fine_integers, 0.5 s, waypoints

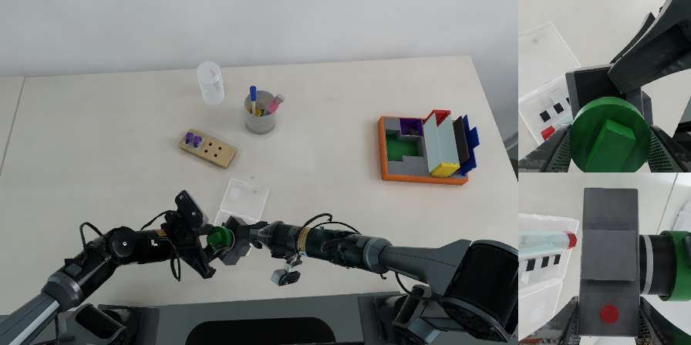R 181 17 121, 29 83 -48, -12 53 84, 36. L 163 84 148, 20 -63 -75, -82 -53 23, 53. Camera 10 -5 860, 39 -1 -92, -5 -100 -1
18101,1735,12087,475,24633,13839,3592,16296,8449,14821,22758,-11198,6616,5342

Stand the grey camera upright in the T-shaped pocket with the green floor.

18092,1535,12087,372,24681,13736,0,16111,8510,14989,22734,-11158,6475,7434
